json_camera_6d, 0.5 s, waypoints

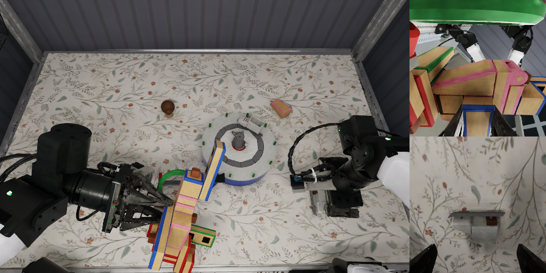R 303 141 666, -1 47 89, 5 -88 47, 93. L -70 126 462, 96 28 9, 29 -90 -32, 31. Camera 709, 2 -49 -87
{"right": {"position": [0.303, 0.141, 0.666], "rotation": [-0.999, -0.047, 0.008, 0.045, -0.884, 0.465], "gripper": 0.093}, "left": {"position": [-0.070, 0.126, 0.462], "rotation": [0.012, -0.333, 0.943, 0.295, -0.900, -0.321], "gripper": 0.031}}

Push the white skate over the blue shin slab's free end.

{"right": {"position": [0.302, 0.162, 0.693], "rotation": [-0.999, -0.049, 0.007, 0.047, -0.875, 0.482], "gripper": 0.093}, "left": {"position": [-0.069, 0.124, 0.461], "rotation": [0.002, -0.335, 0.942, 0.291, -0.901, -0.322], "gripper": 0.000}}
